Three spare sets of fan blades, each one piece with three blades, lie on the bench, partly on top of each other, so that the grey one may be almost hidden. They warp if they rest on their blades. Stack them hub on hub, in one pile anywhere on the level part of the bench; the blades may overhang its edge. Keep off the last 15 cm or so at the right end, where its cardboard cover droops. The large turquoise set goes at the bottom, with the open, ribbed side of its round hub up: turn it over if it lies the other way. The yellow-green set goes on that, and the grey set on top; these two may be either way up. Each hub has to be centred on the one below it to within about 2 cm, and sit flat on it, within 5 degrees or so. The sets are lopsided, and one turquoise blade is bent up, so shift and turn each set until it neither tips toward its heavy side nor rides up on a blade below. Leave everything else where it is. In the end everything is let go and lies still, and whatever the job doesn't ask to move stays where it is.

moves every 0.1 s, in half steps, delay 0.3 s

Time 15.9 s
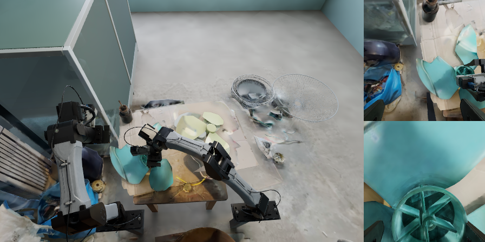C555 R457732351463593495491502600091 L412671351497588547600501505093

R553414572507528516500
R565440570502532511482
R569460563500534508482
R570470559498536508491
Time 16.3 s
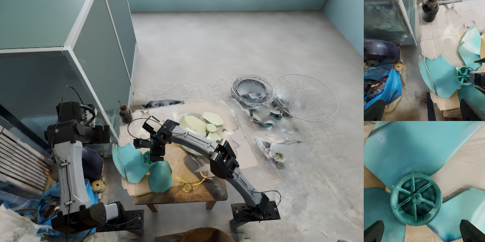C555 R463720359458591500499499600091 L412671351497588547600501505093

R574470558498538508500
R578466559498538508500
R577464554500538508500
R579466553500538508500
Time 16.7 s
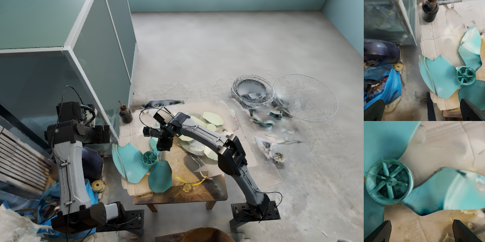C555 R472719368456590506516501599074 L412671351497588547600501505093

R584470550500540508500
R580474547500538508500
R587476544500538508500
R589478543500540508500
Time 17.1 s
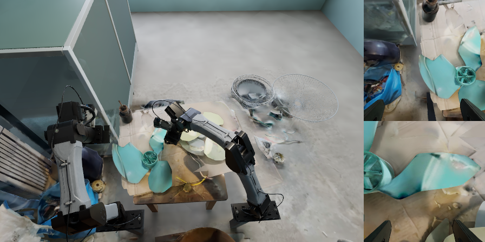C555 R483718377455589513533503594074 L412671351497588547600501505093

R587478536501538506500
R589480534502538509500
R592482531502540509500
R591484526501538506500
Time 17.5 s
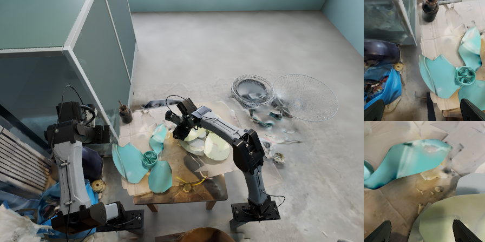C555 R495718384455587519549506587074 L412671351497588547600501505093

R593486525501540506500
R595488523503540507500
R590490518503538507500
R595490515503540507500
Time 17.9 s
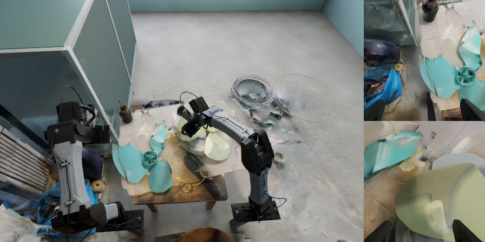C555 R505718388456586526562508578074 L412671351497588547600501505093

R598494512503540507500
R592494508503538507500
R591496504503538507500
R586498501503538507500
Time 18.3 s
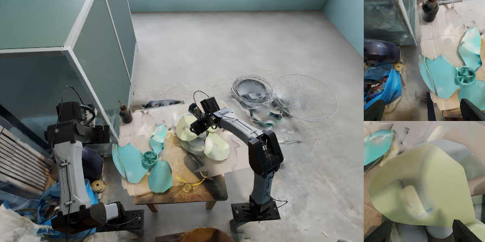C555 R518719391457584533574511566074 L412671351497588547600501505093

R582498498501536504500
R567496499504530503500
R555498501504524503500
R549502500504522503500
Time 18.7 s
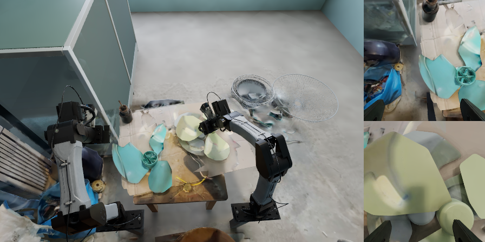C555 R530721392460583539583515553074 L412671351497588547600501505093

R545504501504520503500
R541502498504518501500
R537498499504518501500
R537496499504516501500
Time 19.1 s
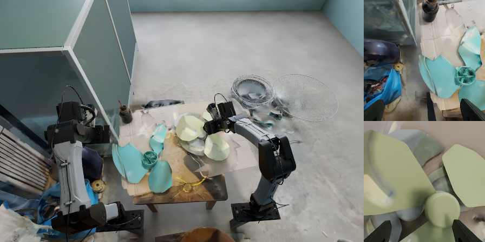C555 R537723393463582543588517544074 L412671351497588547600501505093

R537496499504516501500
R537496499504516501500
R533494499506514499500
R527490497506512499500
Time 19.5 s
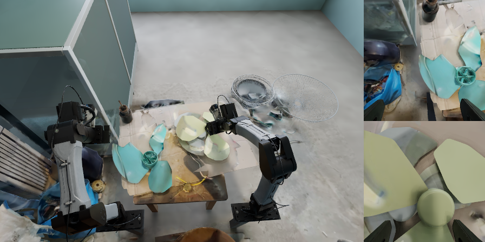C555 R539725393463582544590519540074 L412671351497588547600501505093

R525488497504510499500
R523486498504510499500
R523486498505508497500
R523486498505508497500
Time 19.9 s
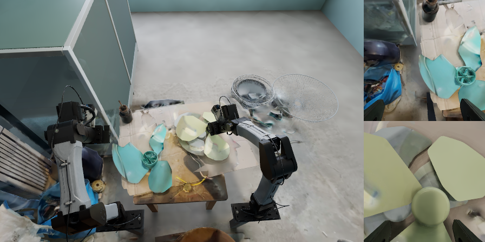C555 R540726393464582545591519538074 L412671351497588547600501505093

R523486498507508497500
R521486498507508497500
R521486498504508499500
R521486498504508499500
R521486498504508499500
R521486498505508497500
R521486498505508497500
R519490498504506499500
R517494495502506498500
R515496495502506498500
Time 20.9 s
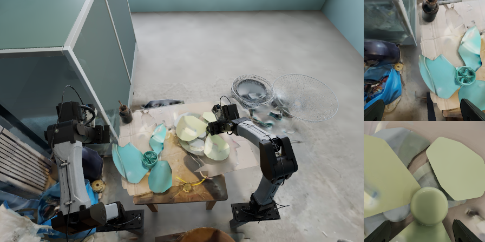C555 R541725394465581547591519537074 L412671351497588547600501505093

R515494497502506498500
R513494497502506498500
R513494497504504499500
R513494497
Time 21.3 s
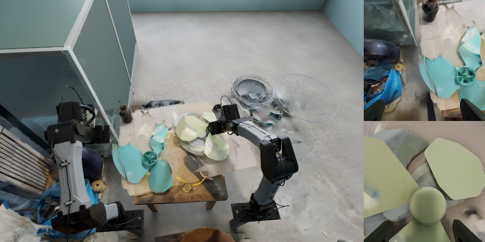C555 R541725394465581547591519536074 L412671351497588547600501505093

R513494497
R513492498
R513492498
R512492500
R511496498
R511496498
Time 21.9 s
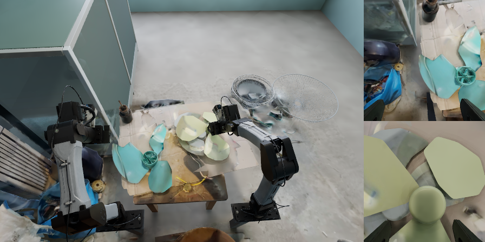C555 R542725393465581547591519536074 L412671351497588547600501505093

R511496498
R508496500
R508496500
R505510505
R500522510502504500500
R501524506
R500540502494504499500
R497550504492502498500
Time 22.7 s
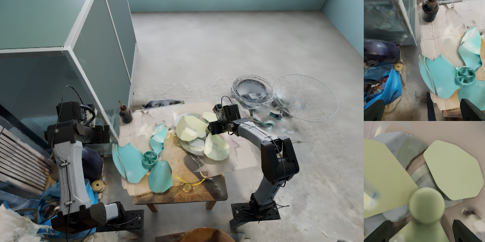C555 R541724395464579550591518536074 L412671351497588547600501505093

R497554504492502498500
R498546500492502498500
R498540498494502499500
R498538500494502499500
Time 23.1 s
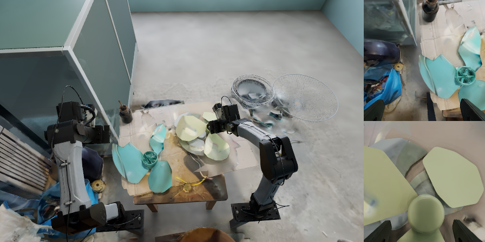C555 R541726397464578551592519536074 L412671351497588547600501505093

R498544500492502498500
R496546499492502498500
R496542501492502498500
R496534499495502497500
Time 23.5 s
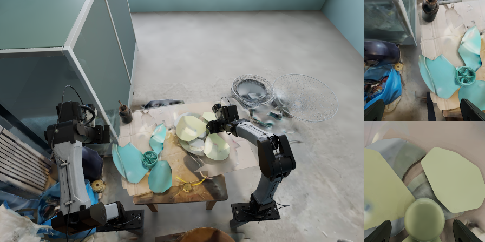C555 R541728398464578551592519535074 L412671351497588547600501505093

R496528497495502497500
R496522497
R496522497
R496522497
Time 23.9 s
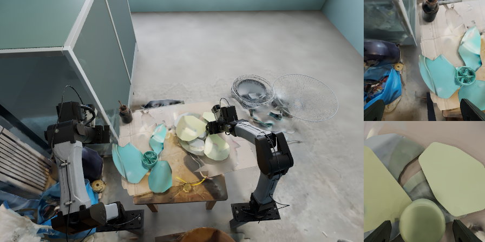C555 R540731399464578551592520534074 L412671351497588547600501505093

R496522497
R496522497
R496522497
R496518497
R496510497
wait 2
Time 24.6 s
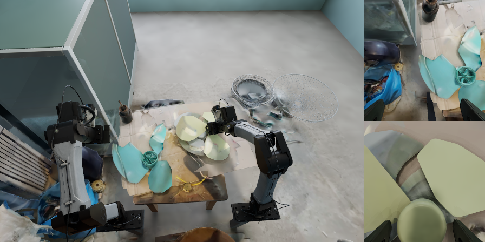C555 R540733398465580549592519534074 L412671351497588547600501505093

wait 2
R500504498
R500508498
R500508498500498500460
R501508496498498500460
R501508494498500500460
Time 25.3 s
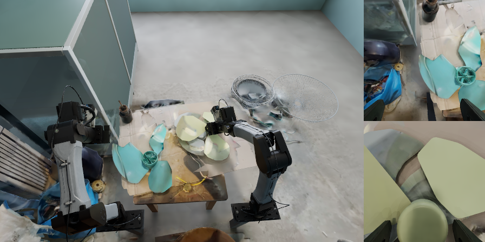C555 R540733399465579550592519534074 L412671351497588547600501505093

R501506494498500500460
R501508494498500500460
R501492494
R501476494
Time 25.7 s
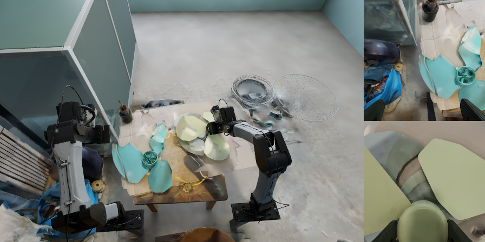C555 R540733399465579550592519534059 L412671351497588547600501505093

R501456496
R500434500
R491412504
R481390514507498504490
R451384523509498504490
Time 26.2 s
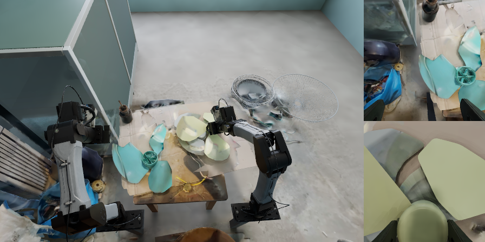C555 R540733397467582546593519532059 L412671351497588547600501505093

R426384532513500505490
R418400530512502502490
R418426520506504501490
R422454515500508498490
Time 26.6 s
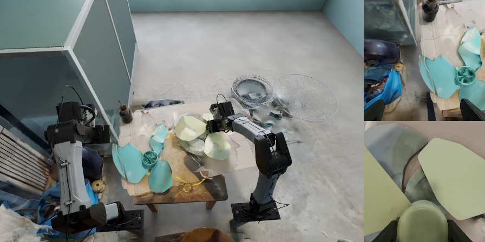C555 R535724397468585543593518533059 L412671351497588547600501505093

R420466510498508498490
R444466513502508498490
R443462509504508501490
R440460504504508499490
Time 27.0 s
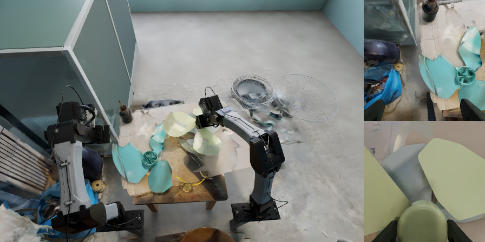C555 R521718397470586540593517533059 L412671351497588547600501505093

R420462500504508499490
R438466502504506501490
R441468498506506499490
R440468494504508499490
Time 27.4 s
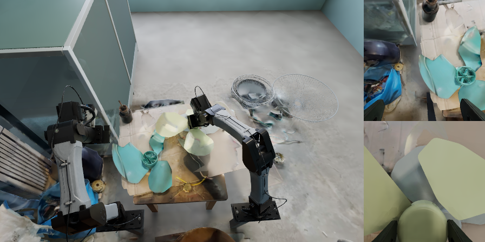C555 R512717396473588540594515532059 L412671351497588547600501505093

R428466492507508497490
R442468492506506501490
R443470488506506501490
R444470485506508499490
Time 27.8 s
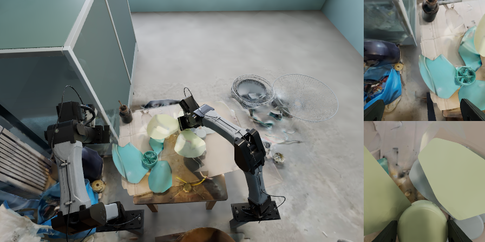C555 R499716392476589539594512531059 L412671351497588547600501505093

R434470483509510498490
R446472485508506500490
R447472479508506502490
R448472475508508500490
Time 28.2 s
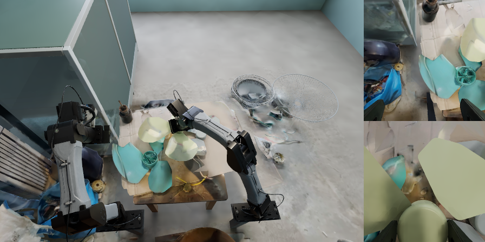C555 R490716388478590539595510531059 L412671351497588547600501505093

R440472472510510500490
R451474480510506502490
R453476472510506502490
R455476469510508500490
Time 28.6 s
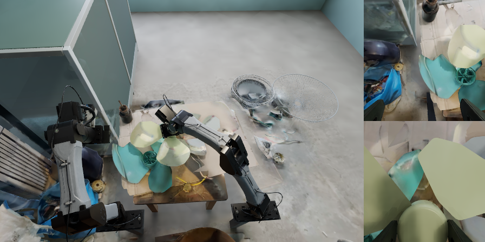C555 R479716381481590540595506530059 L412671351497588547600501505093

R448476465512508500490
R457476473510506502490
R458478467510506502490
R462478466512508502490
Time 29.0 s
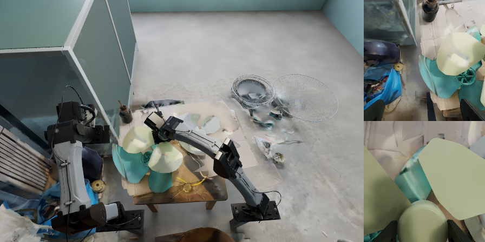C555 R471716373483589542595504530059 L412671351497588547600501505093

R460478465514508503490
R464478466512506502490
R471484474510506502490
R480488486510506502490
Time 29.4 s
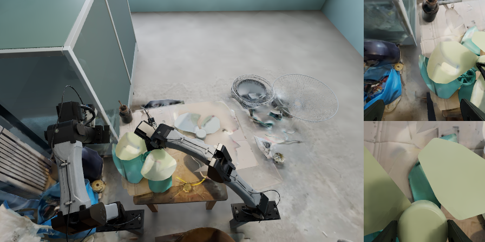C555 R464717366485589543595502530059 L412671351497588547600501505093

R487490491510506502490
R489488494508506502490
R489486494508504502490
R491488496506504501490
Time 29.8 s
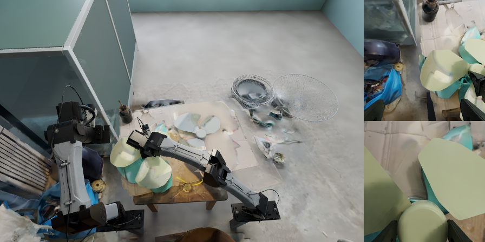C555 R459719359486588545595500530059 L412671351497588547600501505093

R493486496506504501490
R490482498508504502490
R490482498508504502490
R492482500507502504490
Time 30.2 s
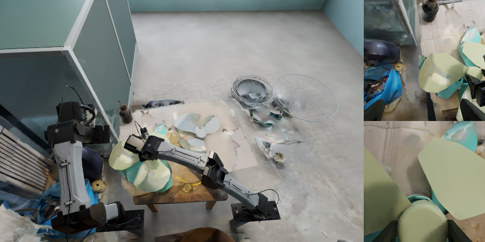C555 R457721357487588546595498530059 L412671351497588547600501505093

R495480503507502504490
R498478508507502504490
R502480509506504501490
R502480509506504501490
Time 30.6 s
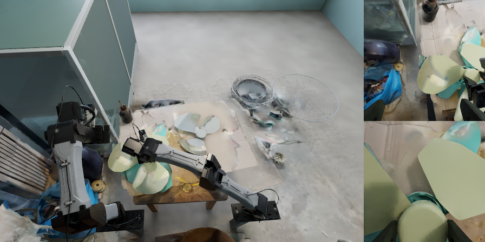C555 R456721355487588546595498530059 L412671351497588547600501505093

R500480508505502503490
R500478508505502503490
R500478508505502503490
R503478507505502503490
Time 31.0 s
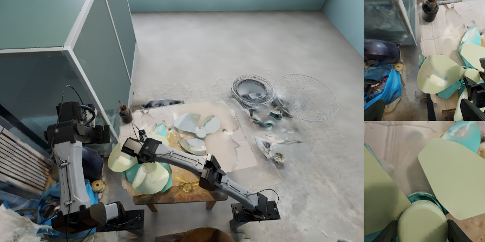C555 R456721355488588546596497529059 L412671351497588547600501505093

R503478507505502503490
R503480507
R503476507
R503474507505502503490
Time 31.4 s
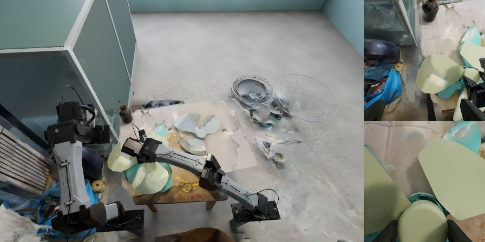C555 R456722355488588547596498529059 L412671351497588547600501505093

R503474507505502503490
R503474507505502503490
R503476507505502503490
R503476507
R503476505
R501478504
R501478504
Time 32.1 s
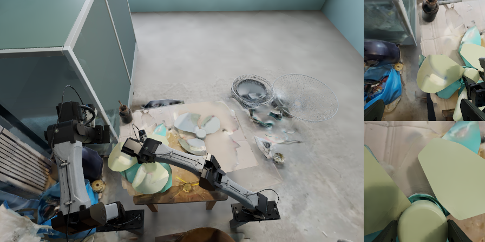C555 R456722355488587547596497529059 L412671351497588547600501505093

R501478504
R501478504
R501478504
R501478504
R502478502
R502478502
R504484501
R506490499
R509490496
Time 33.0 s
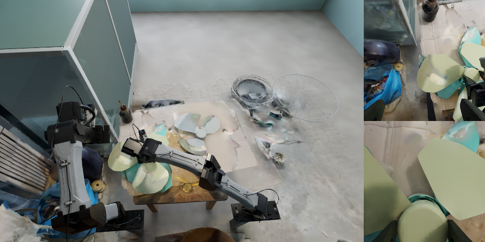C555 R456722356489587548596497529059 L412671351497588547600501505093

R509490496
R509496494
R507498495
R507500495
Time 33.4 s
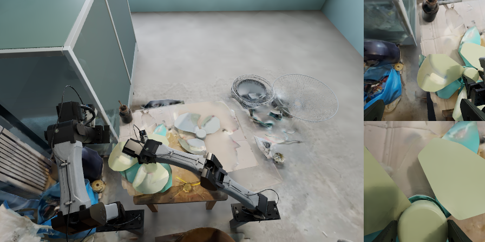C555 R456723356488586549596498528059 L412671351497588547600501505093

R507504495
R507508495
R500500500500500500490
hold
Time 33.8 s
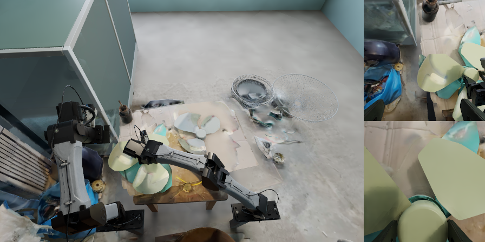C555 R456723356487586549596499528059 L412671351497588547600501505093

hold
hold
R500500500500500500526
R500500500500500500526
R500500500500500500521
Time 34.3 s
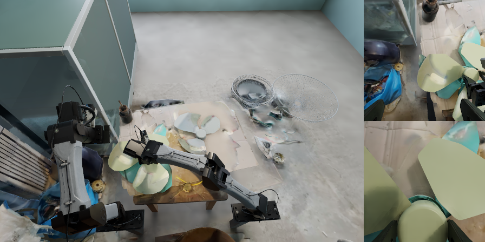C555 R456723356486586550596499528059 L412671351497588547600501505093

hold
hold
hold
R501486496
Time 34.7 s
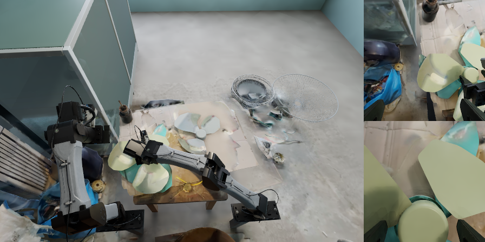C555 R456723356486586550596499528084 L412671351497588547600501505093

R501472494
R500452492
R496446491
R499444494501500504500
R503448496503500505500
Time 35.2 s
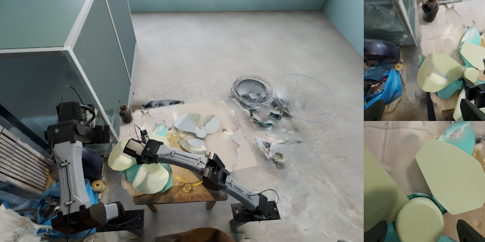C555 R458718355487586549596498528084 L412671351497588547600501505093

R518470524502498502500
R536486546
R543486550
R558480565496496499490
